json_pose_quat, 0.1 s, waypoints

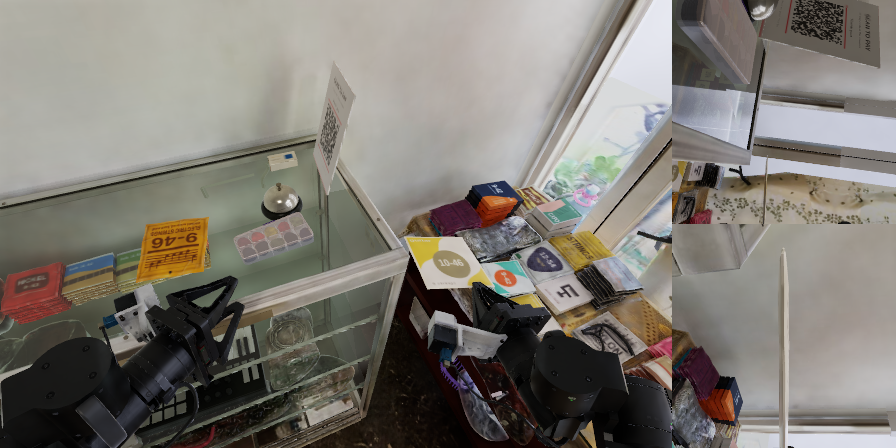R 206 -167 420, 98 15 -14, 16 -12 98, 3. L 169 190 474, 85 -51 -15, 16 -2 99, 49. Camera -70 59 862, 69 -2 -73, -3 -100 0
{"right": {"position": [0.206, -0.167, 0.420], "rotation": [0.388, 0.532, 0.537, 0.527], "gripper": 0.003}, "left": {"position": [0.169, 0.190, 0.474], "rotation": [0.577, 0.647, 0.393, 0.306], "gripper": 0.049}}

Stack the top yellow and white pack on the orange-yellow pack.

{"right": {"position": [0.197, -0.129, 0.452], "rotation": [0.351, 0.475, 0.550, 0.590], "gripper": 0.000}, "left": {"position": [0.160, 0.174, 0.476], "rotation": [0.604, 0.654, 0.347, 0.295]}}
